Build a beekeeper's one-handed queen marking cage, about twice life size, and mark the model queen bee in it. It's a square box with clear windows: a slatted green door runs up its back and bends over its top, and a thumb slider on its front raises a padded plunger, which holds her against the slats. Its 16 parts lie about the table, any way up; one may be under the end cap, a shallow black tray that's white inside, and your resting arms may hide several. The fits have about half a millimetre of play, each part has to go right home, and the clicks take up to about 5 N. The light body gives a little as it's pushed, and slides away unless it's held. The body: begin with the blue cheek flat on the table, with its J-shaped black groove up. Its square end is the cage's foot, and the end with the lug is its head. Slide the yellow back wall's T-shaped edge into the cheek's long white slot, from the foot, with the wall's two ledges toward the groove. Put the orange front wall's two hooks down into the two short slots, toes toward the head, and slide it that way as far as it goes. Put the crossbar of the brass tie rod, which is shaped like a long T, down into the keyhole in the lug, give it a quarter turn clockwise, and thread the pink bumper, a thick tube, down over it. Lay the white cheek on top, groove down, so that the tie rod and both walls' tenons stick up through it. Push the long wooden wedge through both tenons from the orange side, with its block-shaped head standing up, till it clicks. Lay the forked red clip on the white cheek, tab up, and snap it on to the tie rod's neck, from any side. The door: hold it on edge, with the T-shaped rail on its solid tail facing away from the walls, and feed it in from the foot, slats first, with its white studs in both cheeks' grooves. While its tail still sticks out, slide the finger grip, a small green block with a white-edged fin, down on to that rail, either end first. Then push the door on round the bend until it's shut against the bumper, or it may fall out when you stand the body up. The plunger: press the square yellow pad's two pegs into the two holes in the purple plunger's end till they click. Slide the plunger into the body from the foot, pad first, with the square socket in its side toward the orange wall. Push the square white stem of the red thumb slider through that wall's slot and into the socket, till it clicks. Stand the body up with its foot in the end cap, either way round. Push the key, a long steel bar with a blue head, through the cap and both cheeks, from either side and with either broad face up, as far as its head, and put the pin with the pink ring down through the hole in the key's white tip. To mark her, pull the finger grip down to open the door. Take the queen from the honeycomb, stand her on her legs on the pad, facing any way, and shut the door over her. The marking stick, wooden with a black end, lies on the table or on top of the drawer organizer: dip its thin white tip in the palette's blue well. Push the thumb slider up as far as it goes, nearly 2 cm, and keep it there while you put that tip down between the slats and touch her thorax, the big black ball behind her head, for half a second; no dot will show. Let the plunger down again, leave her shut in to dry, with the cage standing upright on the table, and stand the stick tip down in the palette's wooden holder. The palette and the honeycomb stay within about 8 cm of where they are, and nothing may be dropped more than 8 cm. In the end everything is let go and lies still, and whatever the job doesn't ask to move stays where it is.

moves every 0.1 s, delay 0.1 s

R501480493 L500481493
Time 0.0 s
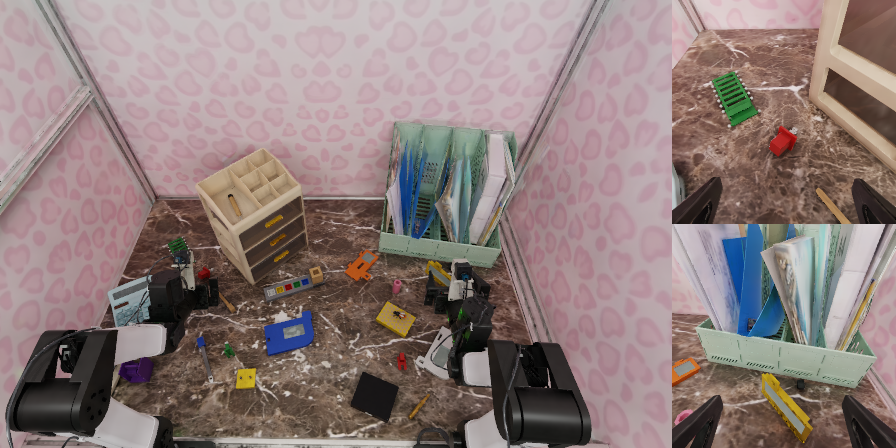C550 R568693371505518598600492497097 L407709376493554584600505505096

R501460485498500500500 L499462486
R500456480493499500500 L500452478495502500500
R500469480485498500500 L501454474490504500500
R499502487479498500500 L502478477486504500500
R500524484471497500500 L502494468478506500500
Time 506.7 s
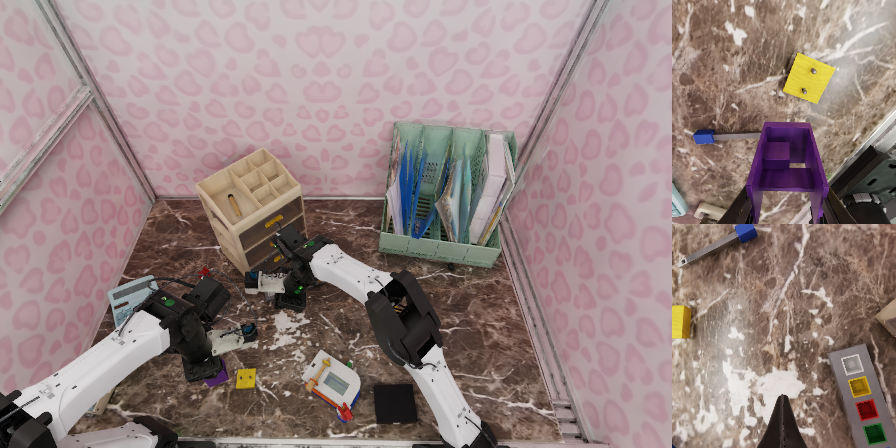C550 R460712357451586486491511599000 L431703318499600498540499408043

R476513488494481502500 L522492505502515499490
R489513484494486500500 L522493505502515499490
R501510481493491498500 L520493505502514499490
R506506482493494498500 L521493505503514498490
R503504485494495499500 L517493506503511498490
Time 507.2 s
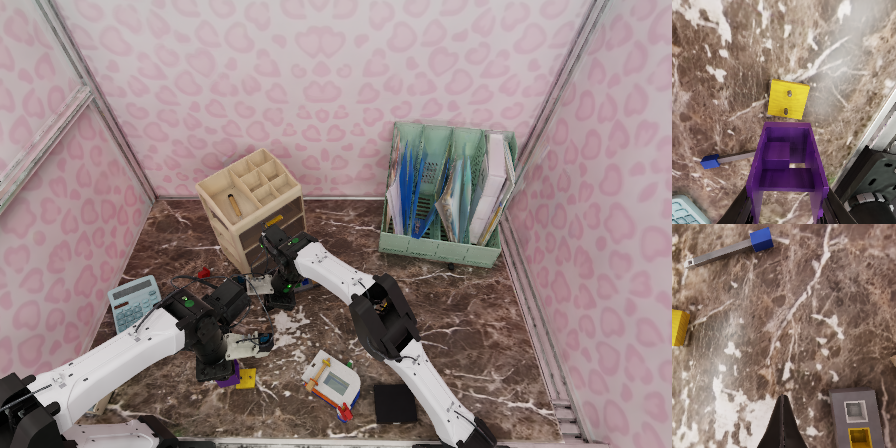C550 R453715357452585479477511597000 L438702318499600498521498402043

R501504488495496500500 L513496506503508498490
R501504489496497500500 L510499506502506498490
R501506490496497500500 L509501506502505498490
R501506491497498499500 L508502505502505499490
R502506493497499499500 L508503504502505499490
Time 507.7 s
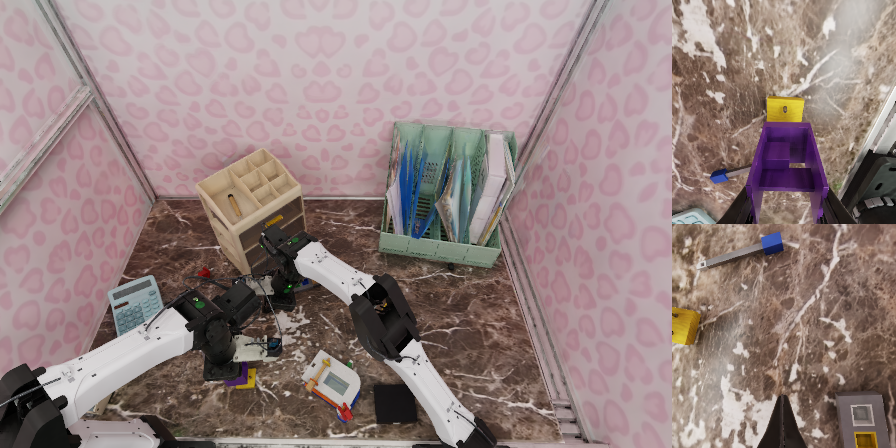C550 R453714355451584476474513596000 L442703318499600499512499401043

R502506496 L507504503501505499490
R502504498 L504503502501503499490
R502503500 L502502501
hold
hold
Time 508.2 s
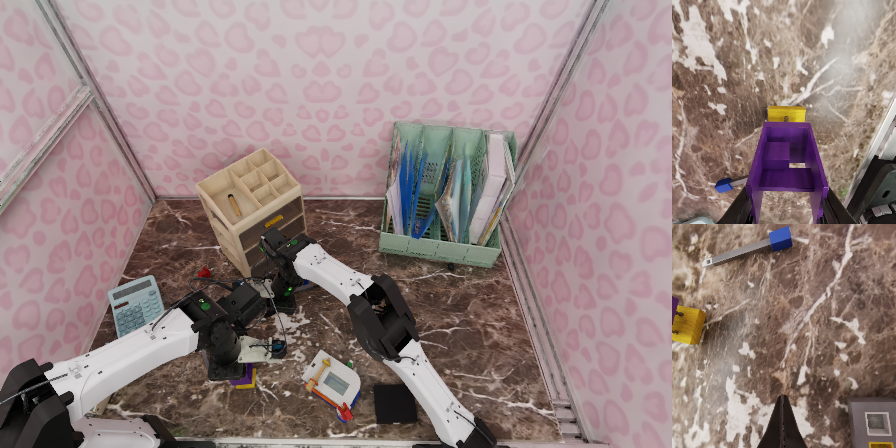C550 R453716354453584473473516595000 L444704319500600500508500400043

R499498502
R499498502
R499498502
R499498502
R499498502
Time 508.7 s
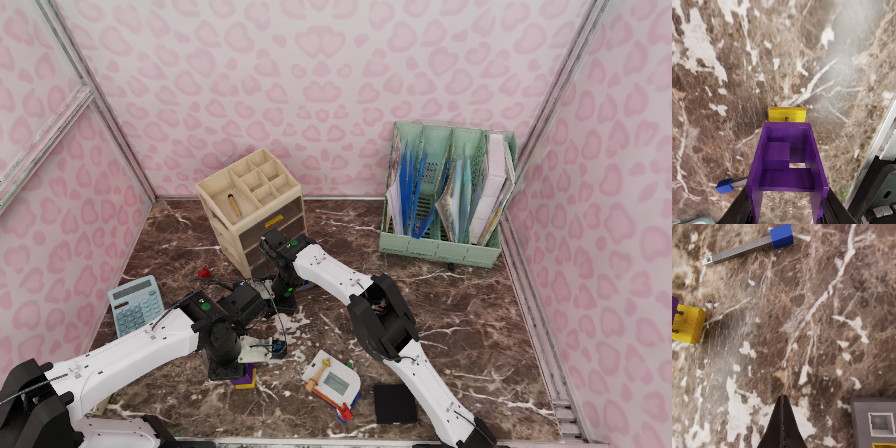C550 R454716353453584473473516595000 L444704319500600500507500400043

R500498502
R500498502
R500498501
R500498501
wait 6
L500502500500501500490
L501505500
L501507500500501501490
L501505501
L501503502
L500503502
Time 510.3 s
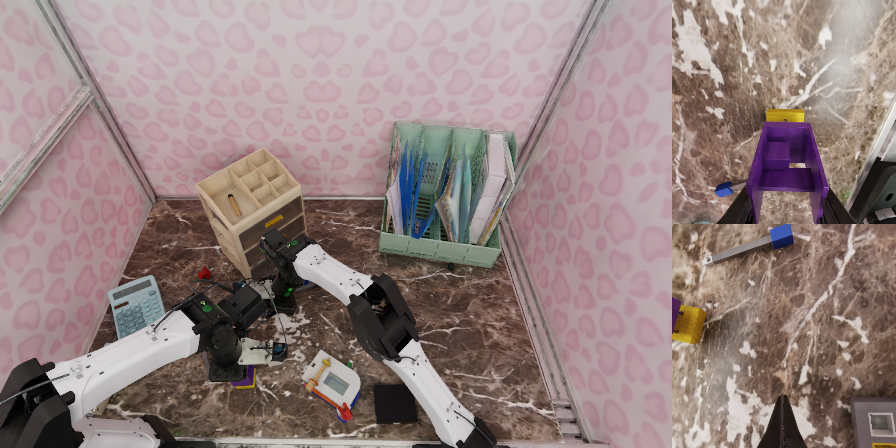C550 R454716353453584473473516595000 L445705318500600500506500400043

L500503502
L500503501
L499503501
L499502501
hold
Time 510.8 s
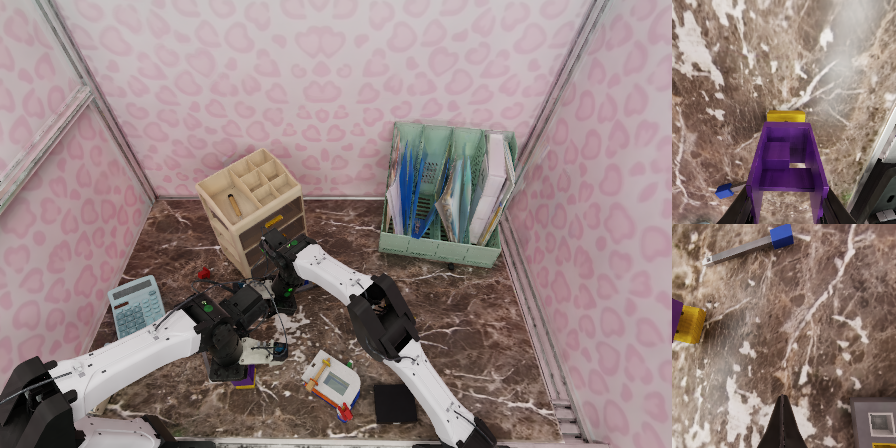C550 R454716353453584473473516595000 L445706319500600500506500400043

hold
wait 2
L499501501
L498501500
L498503500
L499505500
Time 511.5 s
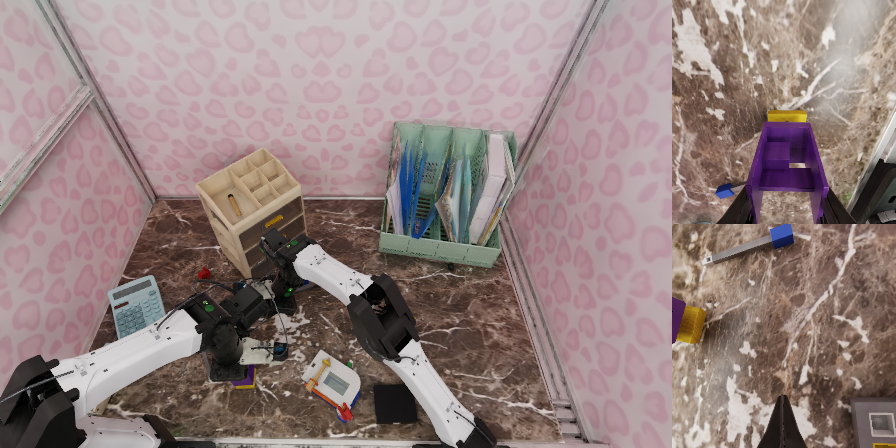C550 R454716353453584473473516595000 L445706319499600500506500400043

L500505500
L500504501
L500503501
L501503502
L500504501
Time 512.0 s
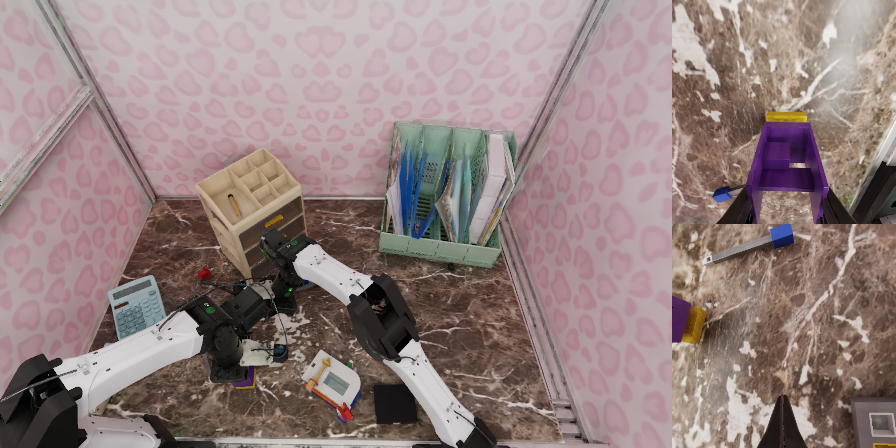C550 R454716353453584473473516595000 L445708319499600500506500400043

L500506501
L500504500
L500502501
hold
hold
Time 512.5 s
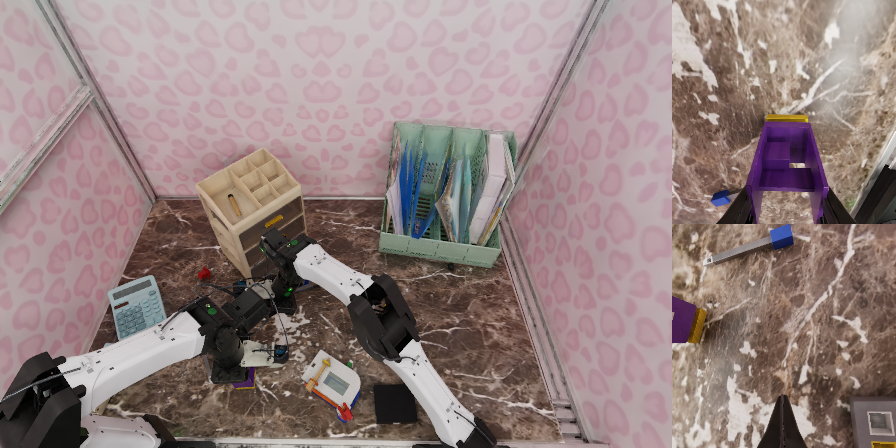C550 R454716353453584473473516595000 L445709319499600500506500400043

L500504501
L500507500500501500490
L500507500
L499506498
L497506497499501502490
L496506495498501502490
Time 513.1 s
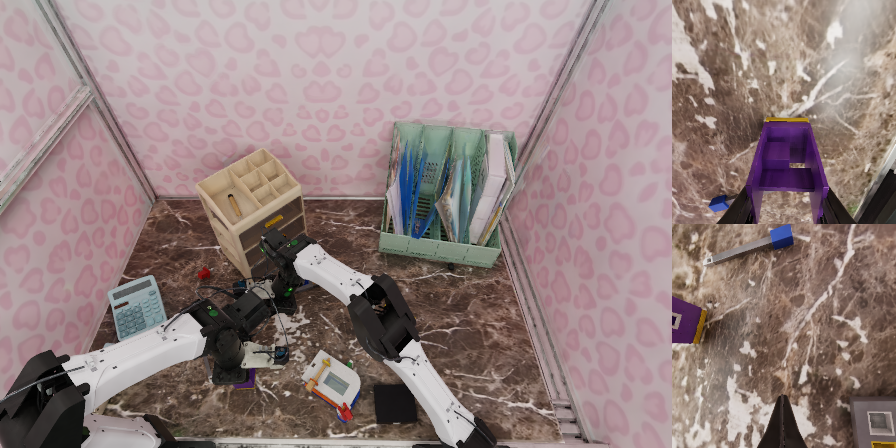C550 R454716353453584473473516595000 L445711319499600500505500400043

L495507494497501503490
L495507494497501503490
L495507494497501503490
L495507494497501503490
L494507494497500503490
L494507494497500503490
L494507494497500503490
L495507494497501503490
L495507494497501503490
L497501495497501502490
L498495496498500501490
L498495496
L498496496
L498496496
L498496496
L498496496
L498496496
L499496497
L500497498
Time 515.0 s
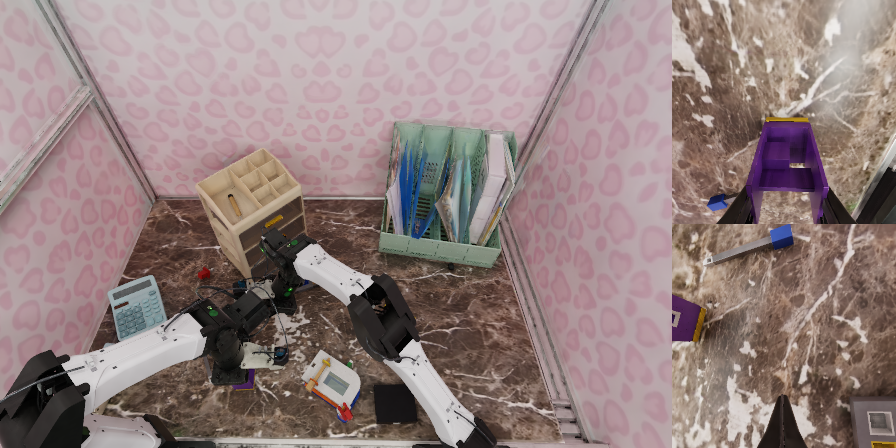C550 R454716353453584473473516595000 L444711318498600499505499400043

L500498498
hold
hold
L502499501
L502499501
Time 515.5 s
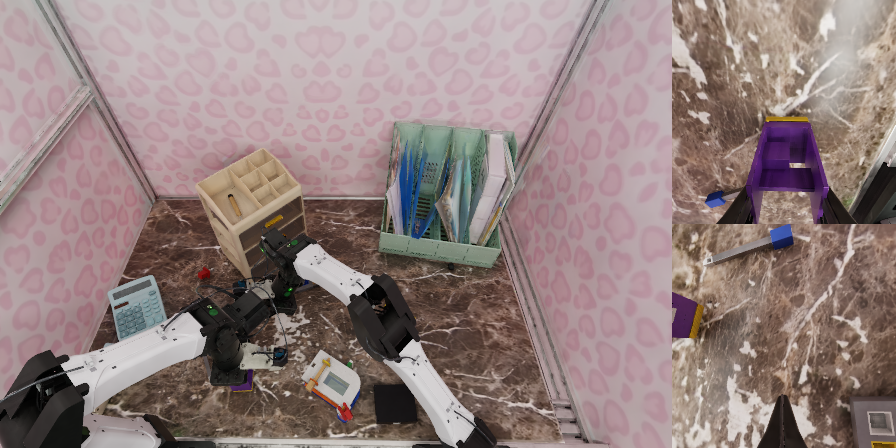C550 R454716353453584473473516595000 L444710318497600498505498400043

L502499501
L502499501
L502499501
L502499501
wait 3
R514496500500507498500
R528491499501514497500
R526488499501513498500
R525480506504517500500
R525481510505520500500
R523491505503516499500
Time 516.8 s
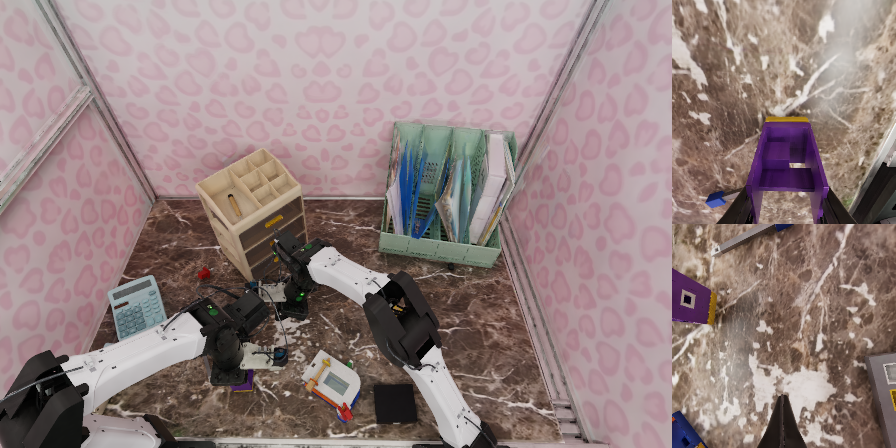C550 R464712350453586479487517598000 L444710318498600498505498400043

R525490505503517498500
R527489506504519498500
R524493504502516498500
R526488505503518498500
R528487506503520498500
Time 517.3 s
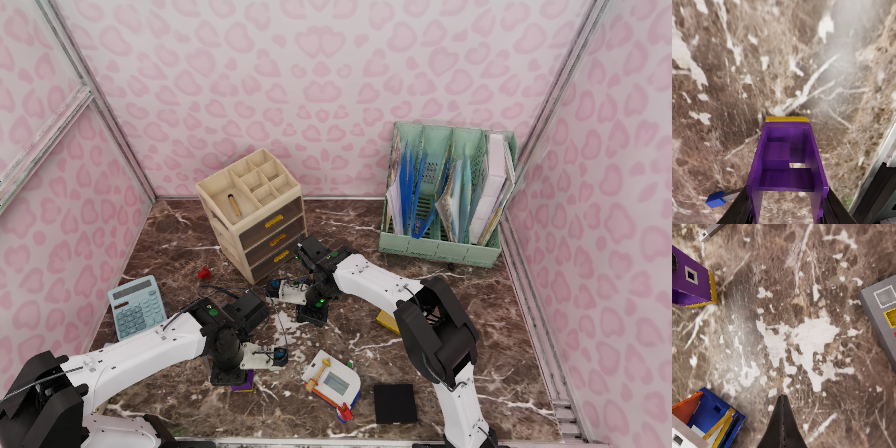C550 R476708348454588489508516598000 L444710318498600498505498400043

R525493503502516497500
R527490504502517497500 L500485501
R528490504502519497500 L500470501
R527495502501516497500 L499470500
R530491502502518497500 L492478506499495501490
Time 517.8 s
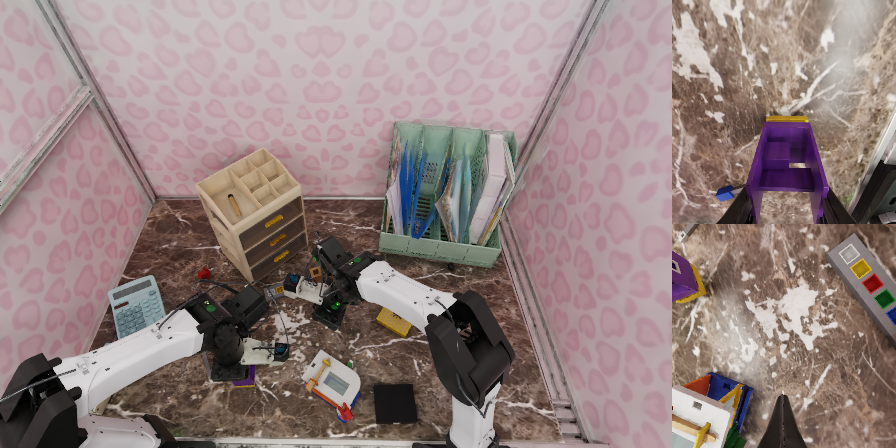C550 R487703346456590500529514595000 L446705320501600501505501400043

R533489502502520497500 L484490511496490503490
R528494502501517497500 L485496511495491504490
R530491502502518496500 L486501520496488504490
R534492501501519495500 L486505526496485504490
R530496499500516495500 L486506522497486503490
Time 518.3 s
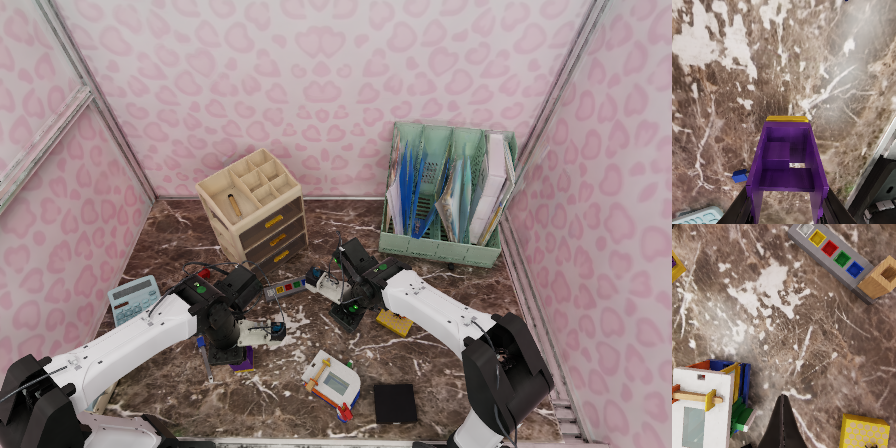C550 R498698345460591512549510587000 L444699326502600501516501401043

R533493499500518495500 L486506526498485503490
R536493498500520495500 L487505530499484502490
R531497497499516495500 L489505527499486502490
R534494497499518495500 L489506530499485502490
R536493497499519495500 L488506532499484502490
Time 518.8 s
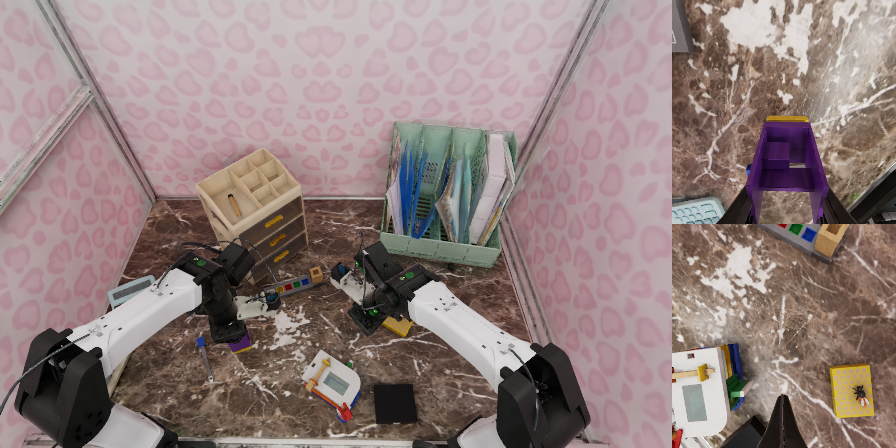C550 R511693343466592521567507574000 L441700338501600501535500406043

R531497497499516495500 L489506528499486502490
R532496497499517495500 L490514517499490502490
R530496497499516495500 L493520506499494502490
R532497497499516494500 L494524504498496502490
R524499498499512495500 L493523501497497503490
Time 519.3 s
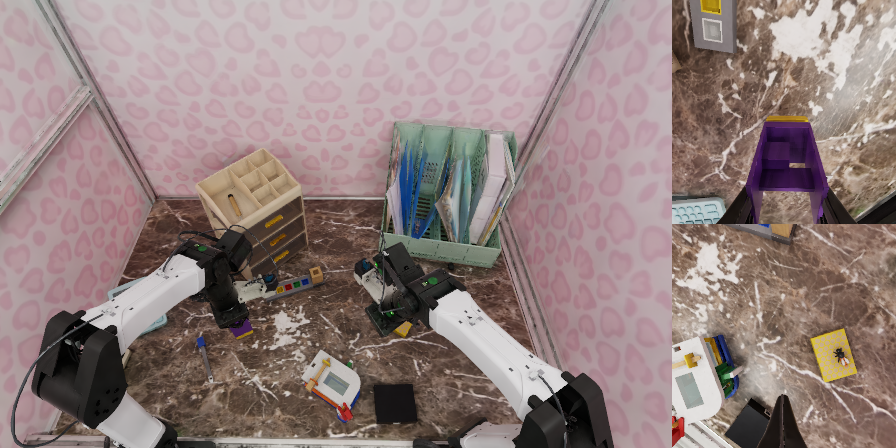C550 R522689341474593527580505559000 L439702346502600503546501411043

R520500498499510496500 L493518500497497503490
R518502499498509496500 L493512499498498503490
R518501499498509496500 L493510497497498503490
R516500500499508497500 L492510496497499503490
R514500500500507497500 L492510496497499503490
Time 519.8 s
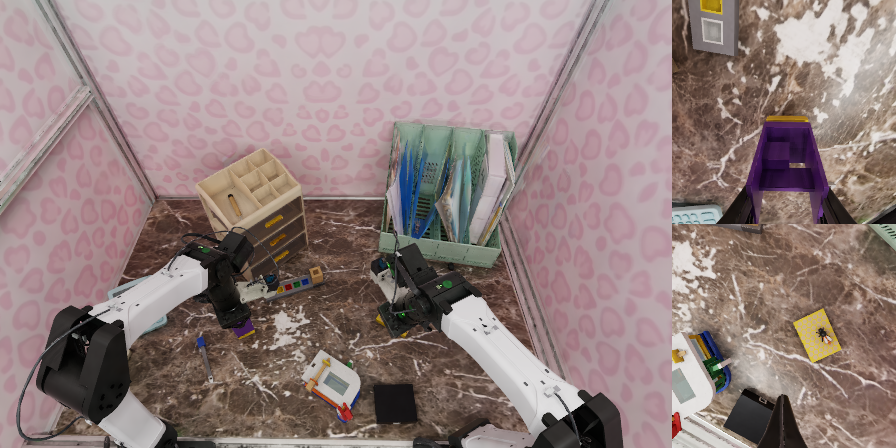C550 R529687340480593529587503550000 L440704347502600503548501412043

R512500501500506497500 L493509496497499503490
R512500501500506497500 L494507498498499502490
R512501501499506497500 L496503500
R511501501499505497500 L498501500
R508501502500504498500
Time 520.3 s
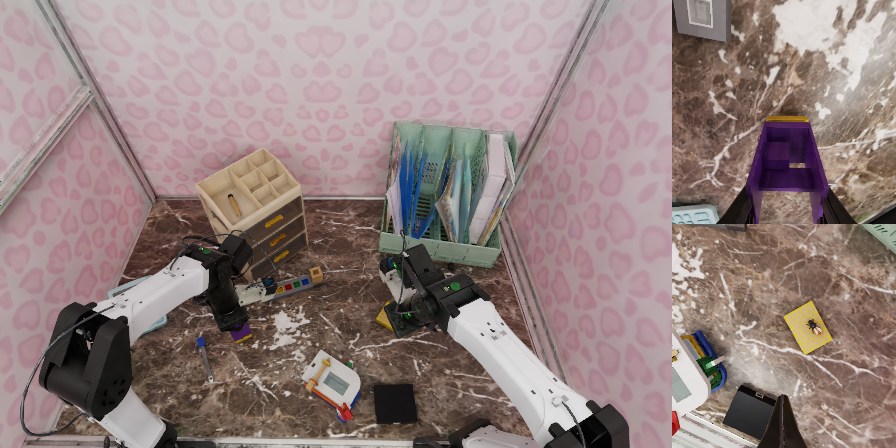C550 R532686339483594531590502544000 L438707346500600500549500413043

R505502503500503498500
R503502503
R503503503
R503503503
R502503503
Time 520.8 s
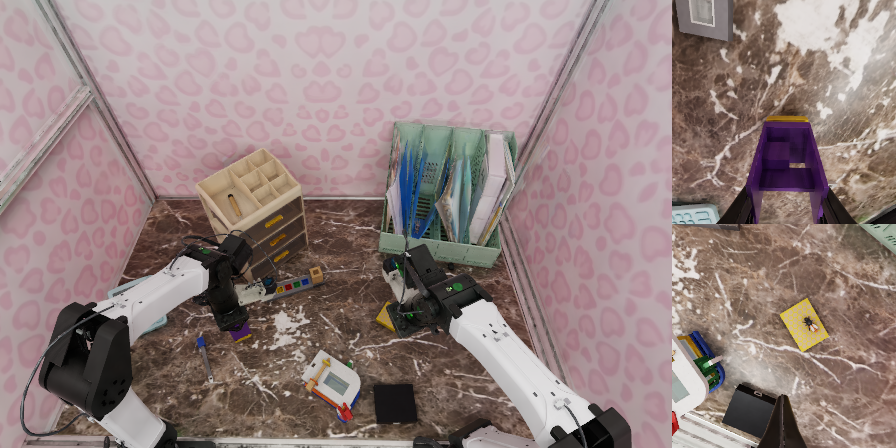C550 R533686339485594531591501542000 L437707346499600500549500413043

R501503502
R501503502
R500502502
R500502501
hold
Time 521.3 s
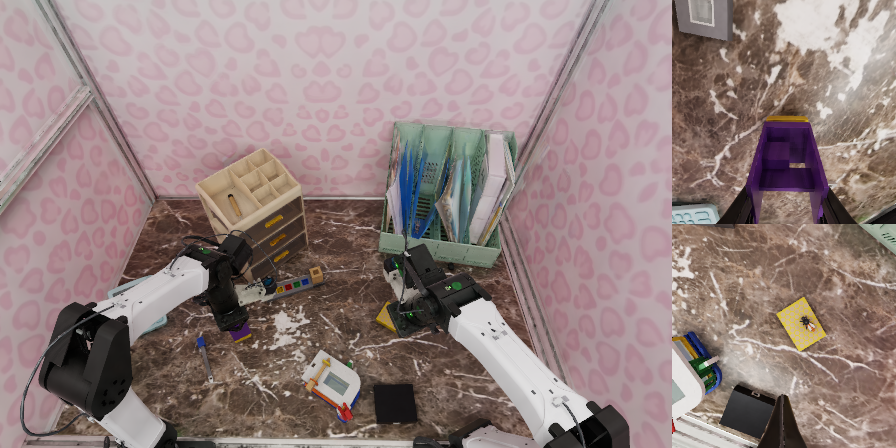C550 R534686339486594531591500541000 L437707346499600500549500413043

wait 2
L500503500
L500506500
L500508500
L501508501
L501507502
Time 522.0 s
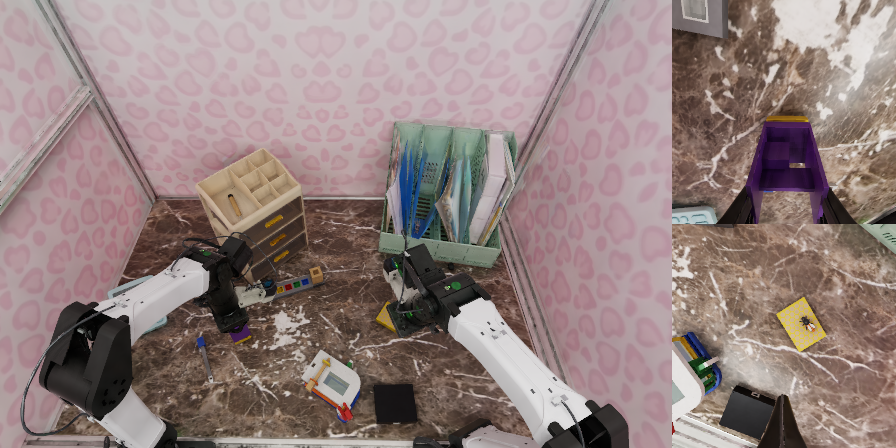C550 R534686339486594531591500541000 L437708346499600500549500413043

L501507502
L501504502
L501503501
hold
hold
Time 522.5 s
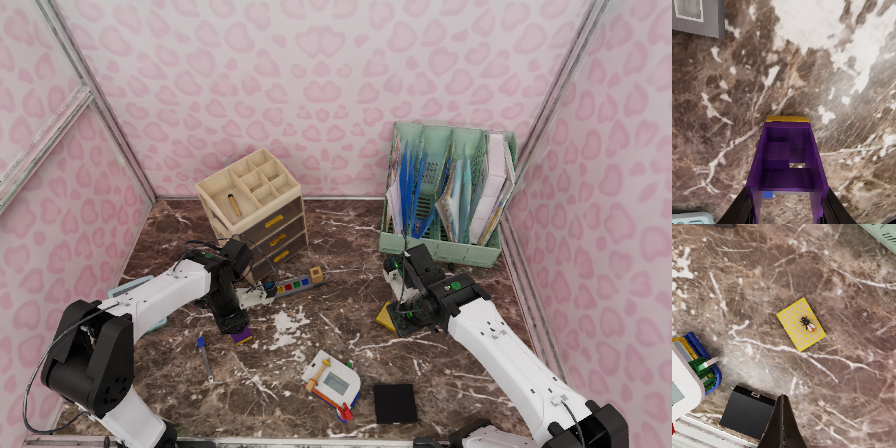C550 R534686339486594531591500541000 L437710346499600500549500413043

L500501501500500500514
L500501501500500500513
L500501501500500500510
hold
hold
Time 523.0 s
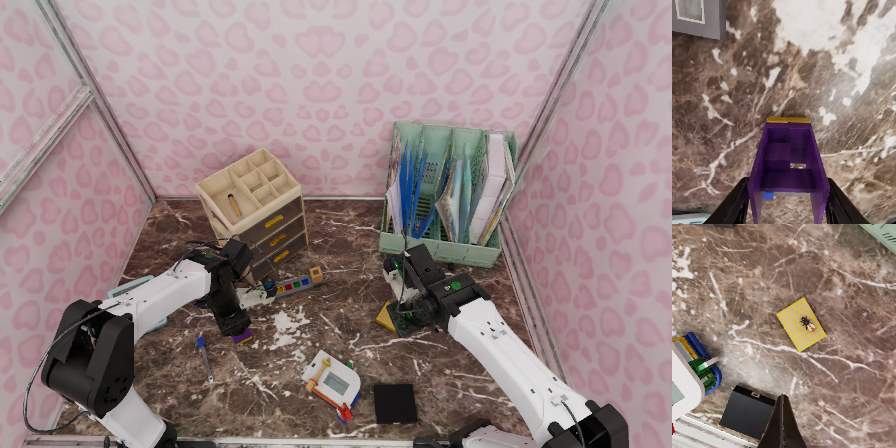C550 R534686339486594531591500541000 L437710346499600500549500413055

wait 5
R490504490500494500540 L500488500
R480510480500489500540 L500476500
R471513472500485500525 L500464500
R476507479501488501500 L501467500
R477506481502489501500 L498476496503500496500
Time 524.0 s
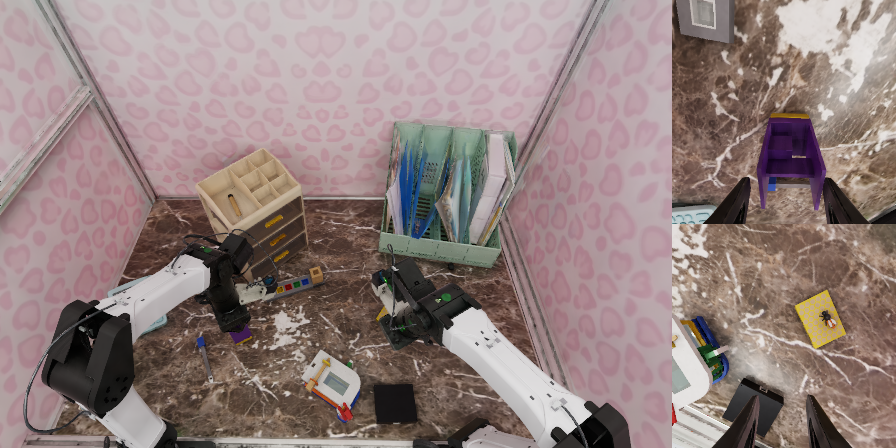C550 R528691333484595527586500551040 L438706347499600500549500413055

R475508480502488502500 L496485493504500492500
R470512473501485501500 L497488494507500489500
R478507481501490502500 L499490498506501490500
R478506482502491502500 L502493501508502488500
R475507480502490502500 L503495502509502486500
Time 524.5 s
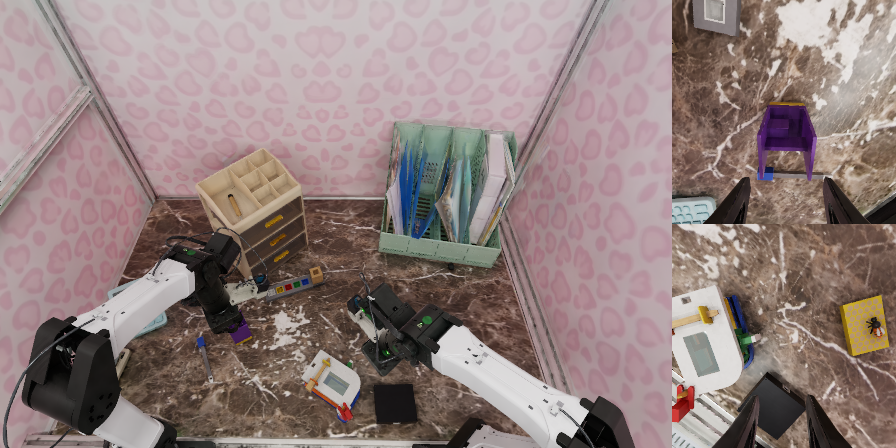C550 R519695324479595524575500566040 L436703345506600503550500413055

R469511473502486502500 L501496501510501484500
R478508481501490502500 L503492504510502487500
R478508483501491501500 L505491507511502486507
R477509483501491501500 L506493507511503486507
R475511479501490501500 L504494504510502486500
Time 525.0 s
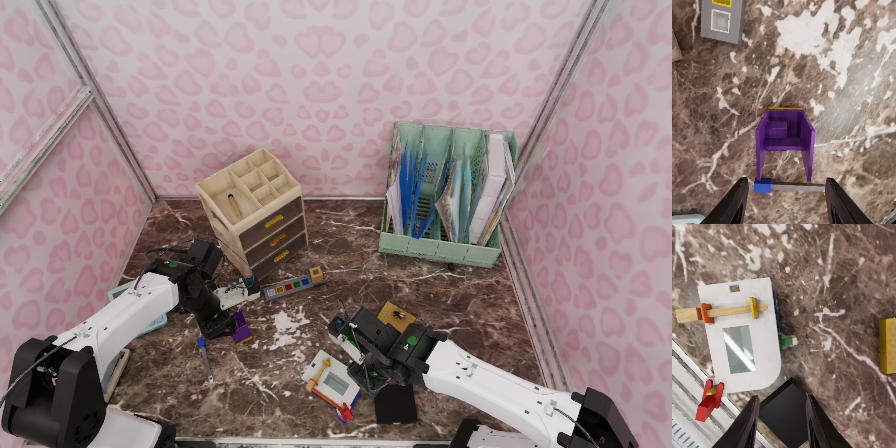C550 R510699315474594521563500577040 L434704344519598509551499414059

R479511481501491500500 L505492505510502487500
R485507489501495500500 L506491506509503489500
R490503496 L505492506512503485500
R496502500 L503493504514502481500
R498501500 L501493503516502477500
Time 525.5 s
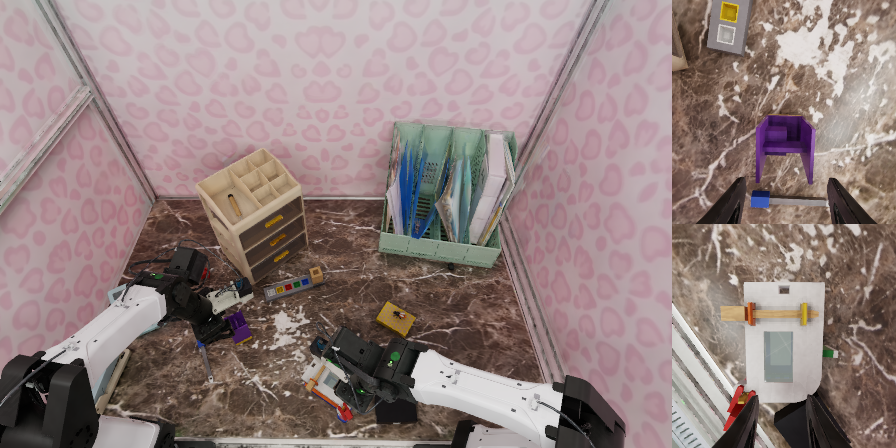C550 R504702309472594518555500584040 L433705343531594516551497414061

L504490505519503475500
L506489507521504475500
L507488507521505474500
L506486508522505474500
L505485509523505474500
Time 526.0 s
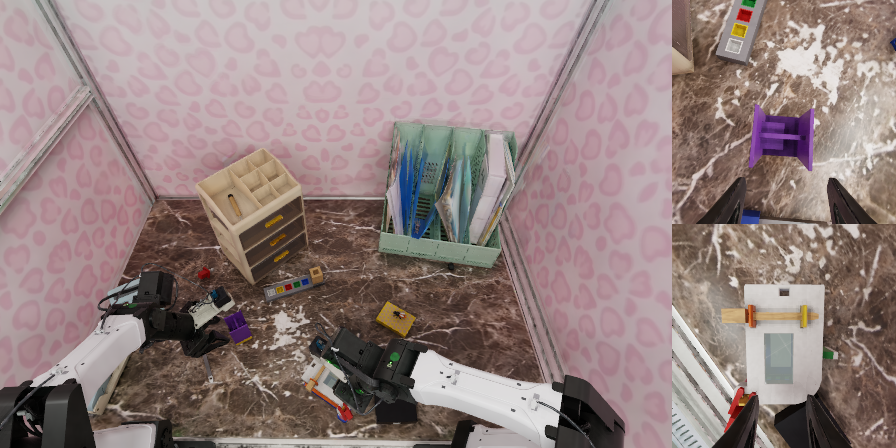C550 R503702309472594519555500583040 L431708341554580528553494416061

L505484507524506475500
L505483506524506475500
L506483507520506481500
L507484506515506488500
L507483506512505493500
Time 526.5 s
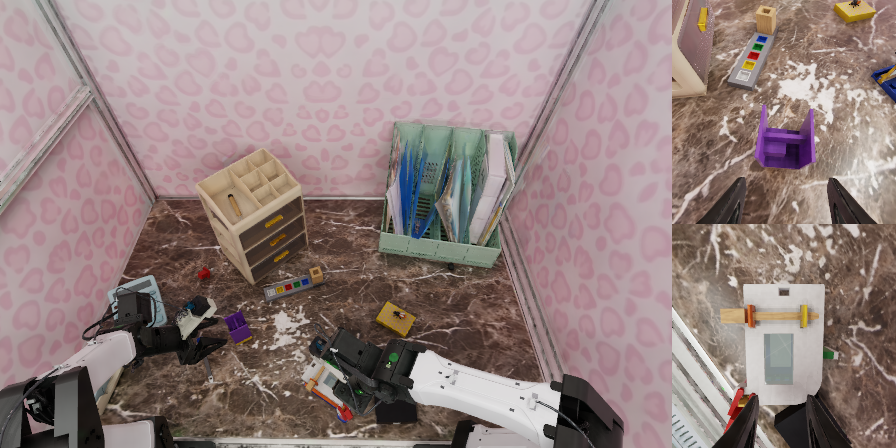C550 R503702309472594519555500583040 L430708341572558539552494415061

L505486505509503495500
L503489503507503496500
L503491502506502497500
L502493501504502498500
L501495501503501499500
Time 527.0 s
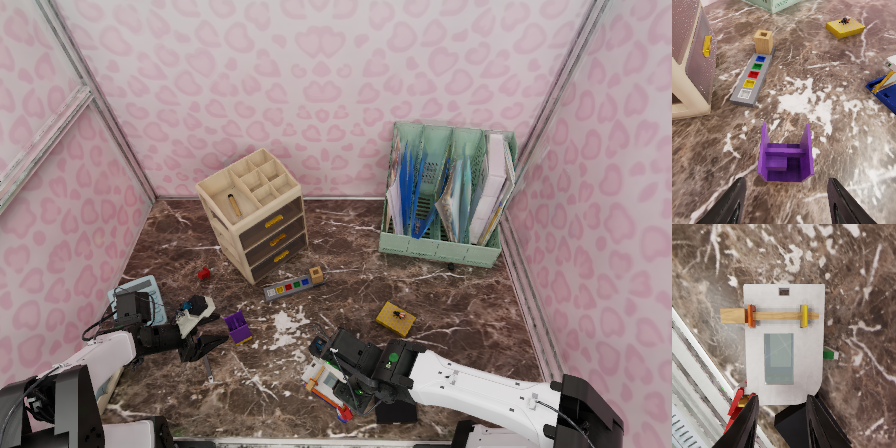C550 R503702309472594519555500583040 L431706342575552541549498413061

L500496501
L500497501
hold
hold
hold
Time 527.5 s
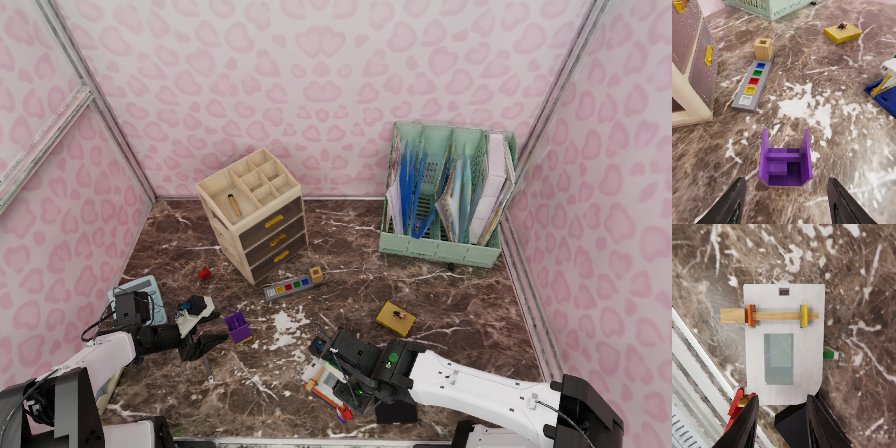C550 R503702309472594519555500583040 L431705343576550542548499412061

hold
L506505503
L511508506
L513511508
L511512509500499501500
L506512510499497502500
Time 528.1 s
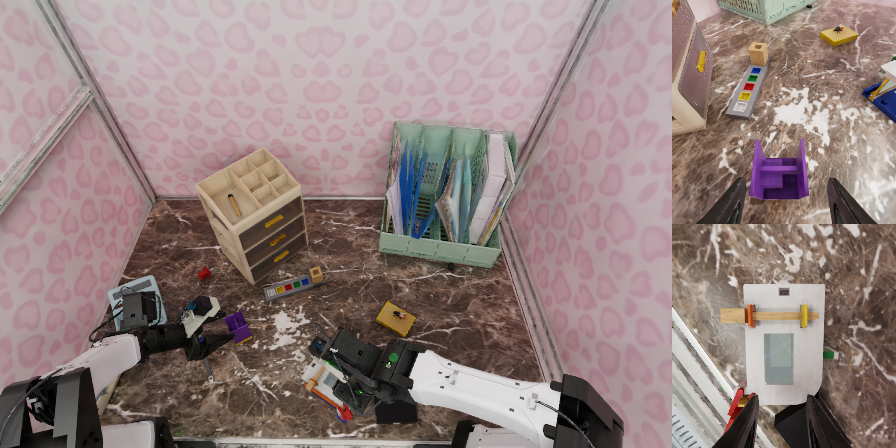C550 R503702309472594519555500583040 L435705343578548541546500411061

L505511509499497502500
L504510509499497503500
L504510508499497502500
L504511507499497502500
L503510507498497502500
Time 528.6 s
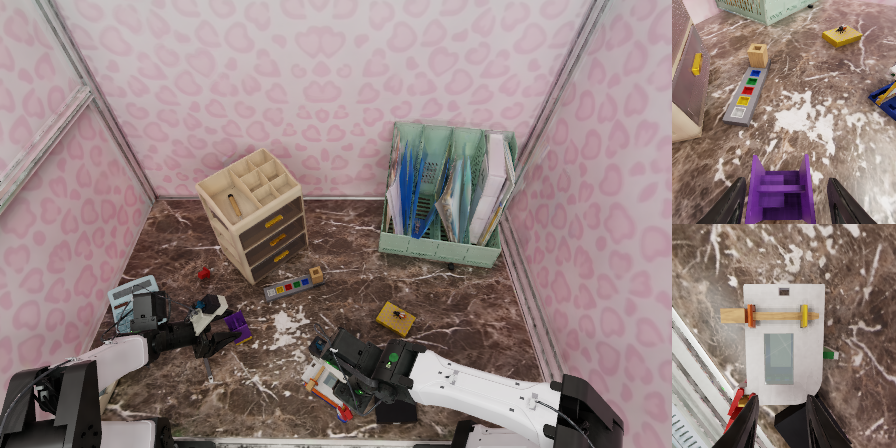C550 R503702309472594519555500583040 L438707345577548541547501412061

L501509506498498503500
L499507505499498503500
L498506504499498503500
L499505504499498502500
L499505503499498502500
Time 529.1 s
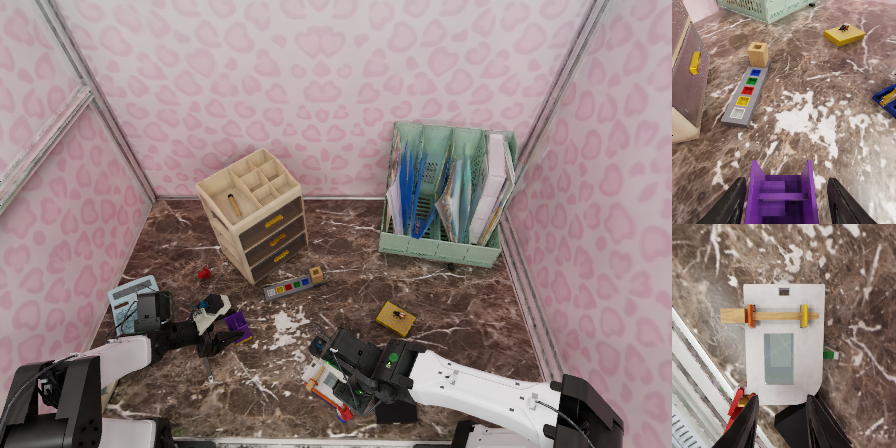C550 R503702309472594519555500583040 L439708346577548542547501412061

L499506503498498502500
L499506502498498502500
L499504501
hold
hold
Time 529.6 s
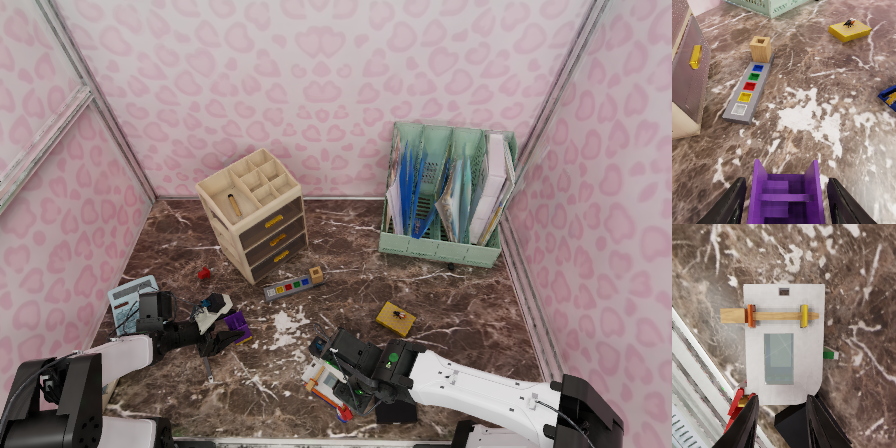C550 R503702309472594519555500583040 L439710347576550542549500413061

hold
hold
L500500499500501500469
L500500499500501500469
L500500499500501500483
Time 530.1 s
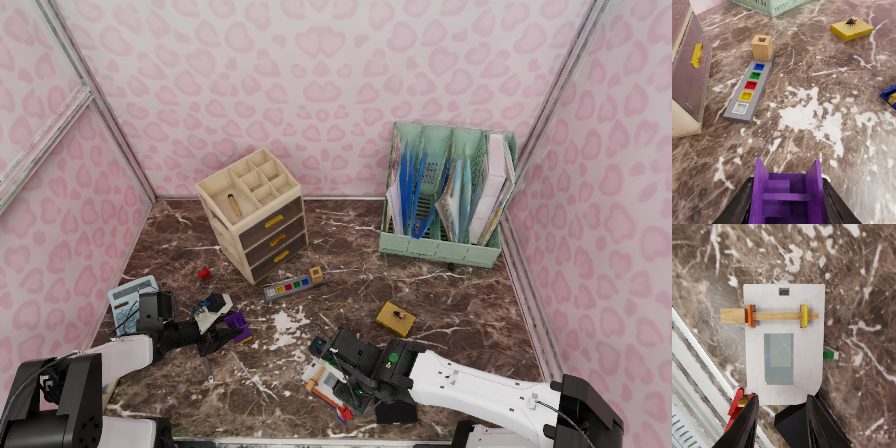C550 R503702309472594519555500583040 L439710347575550543549500413045

L500500499500501500487
L500500499500501500487
L500500499500500500487
hold
hold
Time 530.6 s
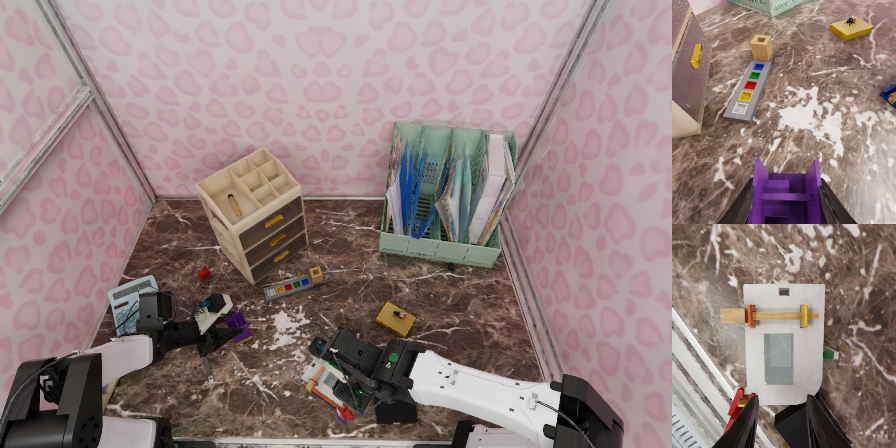C550 R503702309472594519555500583040 L439710347575551542549501413043

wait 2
L501480499
L500460499
L502457501497497499490
L503465502493493500490
L506489497484488499490
L505502496479484499490
